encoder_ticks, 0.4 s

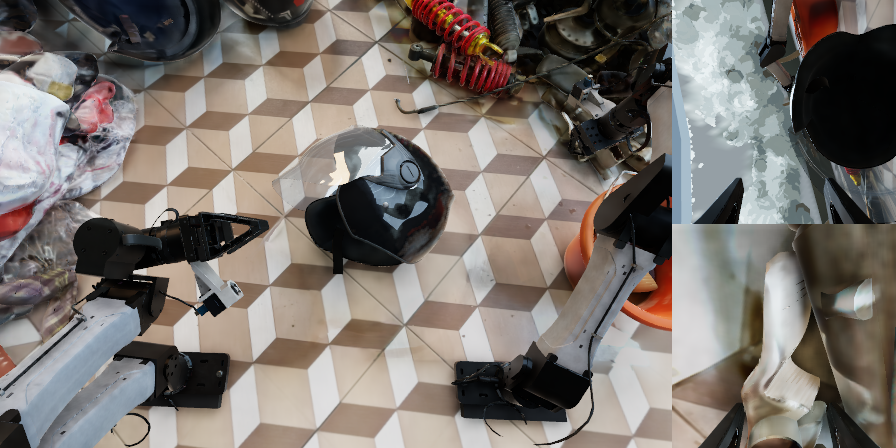R joints -24 152 140 -69 1 -48, 498 -534 24, 15 -7 -99, 38 -91 13, 60. L joints -5 63 14 57 72 101, 218 130 235, 22 -97 4, 32 3 -95, 60. Camera 57 0 731, 32 2 -95, 3 -100 -2
1775,3772,3644,1262,2054,1505,60,1996,2766,2209,2702,2872,3192,60

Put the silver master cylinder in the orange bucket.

1775,3731,3666,1220,2057,1532,19,1996,2766,2209,2702,2872,3192,60
